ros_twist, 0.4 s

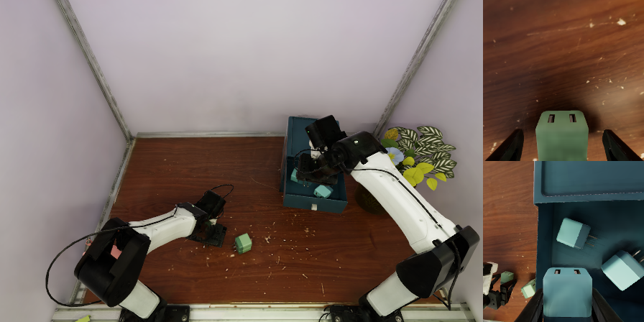R 335 -138 262, 40 16 -90, -9 -97 -21, 40. L 246 165 23, 21 -6 -98, -25 -97 0, 76. Camera -122 48 893, 63 1 -78, 1 -100 0

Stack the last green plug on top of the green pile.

right_twist: {linear: {x: 0.000, y: 0.000, z: -0.048}, angular: {x: -0.04, y: 0.08, z: 0.00}}
right_gripper: {position: 0.026}
left_twist: {linear: {x: 0.002, y: 0.002, z: 0.001}, angular: {x: 0.01, y: -0.01, z: 0.01}}
left_gripper: {position: 0.025}
